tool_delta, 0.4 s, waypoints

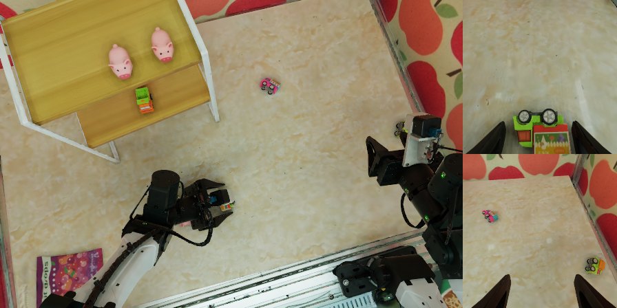R 318 588 138, -10 58 81, 99 0 13, 69. L -21 750 25, 79 57 22, 27 0 -96, 70. Camera 769, 0 98 19, 100 0 0

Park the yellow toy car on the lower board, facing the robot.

R500500500500500500501 L500501500500500500490
